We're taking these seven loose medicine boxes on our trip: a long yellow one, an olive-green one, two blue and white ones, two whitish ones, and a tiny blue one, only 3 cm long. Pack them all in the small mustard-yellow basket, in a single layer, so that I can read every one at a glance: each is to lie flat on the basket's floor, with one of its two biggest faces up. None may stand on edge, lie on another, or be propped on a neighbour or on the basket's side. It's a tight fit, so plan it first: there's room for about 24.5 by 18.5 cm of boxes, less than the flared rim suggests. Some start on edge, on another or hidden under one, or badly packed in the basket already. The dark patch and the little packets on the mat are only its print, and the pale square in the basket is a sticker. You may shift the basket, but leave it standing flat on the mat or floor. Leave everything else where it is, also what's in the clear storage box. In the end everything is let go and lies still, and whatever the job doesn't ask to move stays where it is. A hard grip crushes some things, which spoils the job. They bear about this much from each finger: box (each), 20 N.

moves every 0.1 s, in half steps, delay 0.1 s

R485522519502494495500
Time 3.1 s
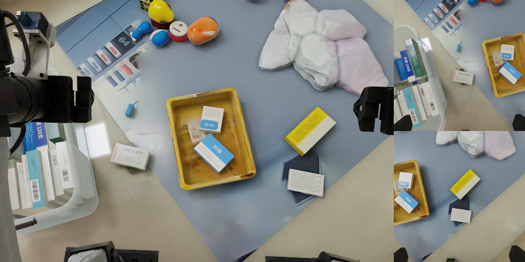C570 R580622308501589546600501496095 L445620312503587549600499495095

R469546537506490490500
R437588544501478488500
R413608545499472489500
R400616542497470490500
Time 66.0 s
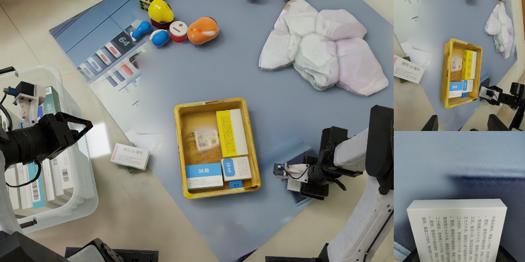C570 R583737300499600501520500598066 L442657311553569550572433516048

R500500500500500500495
R502500499500500500495
R500500500500500500495
R500500500500500500495
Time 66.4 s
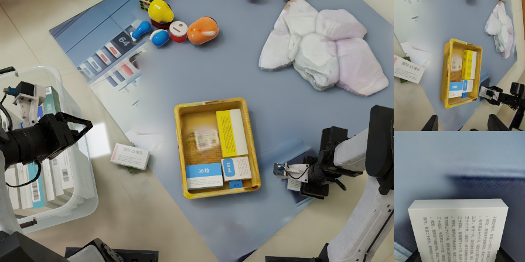C570 R583737300499600501520499598064 L442657311553569550572433516048

R505468520510500497508
R510436539518502496500
R495382522508504498500
R479344494496506502500
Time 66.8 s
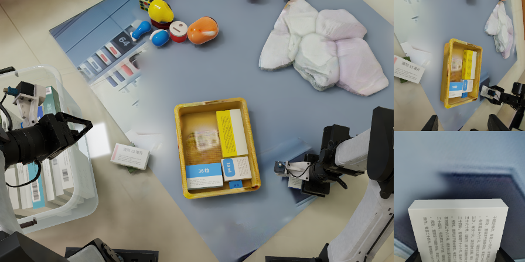C570 R584733302500600505520495598064 L442657311553569550572433516048

R422370482484502503500
R371414478475494503500
R337464490473490504500
R337486504478492500500
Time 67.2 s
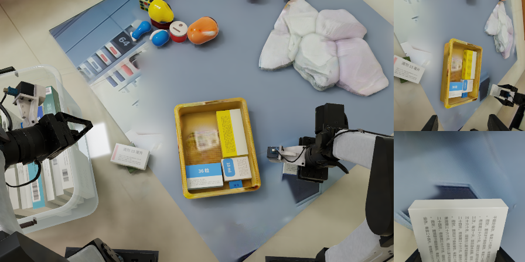C570 R570714307499600505512495599064 L442657311553569550572433516048

R348494521486496498500
R349498529489496496500
R350496531491494495500
R351496533491492495500
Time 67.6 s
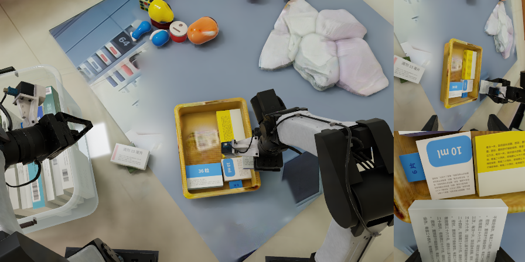C570 R542713313499600499499501600064 L442657311553569550572433516048

R349496538494490496500
R349498542496488497500
R381516538500492500500
R414534533503498501500
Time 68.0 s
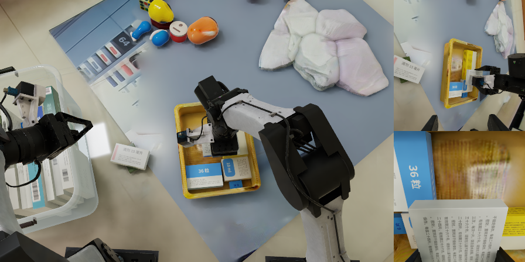C570 R515714323498600501488499599064 L442657311553569550572433516048

R462550514502504499500
R486556509502506499500
R499554503502506499500
R504554498499506498500
